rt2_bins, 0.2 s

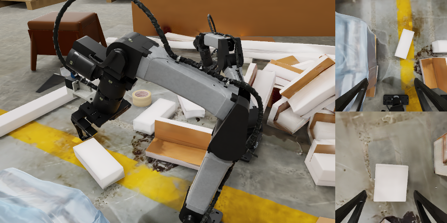R 342 -627 85, -12 -40 -91, -98 21 4, 93. L 279 277 310, 49 -1 -87, 2 -100 2, 93. Camera -143 626 684, 44 -72 -54, -85 -52 0

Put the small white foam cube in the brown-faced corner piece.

0 127 127 127 126 128 128 0 128 128 128 128 128 128 0
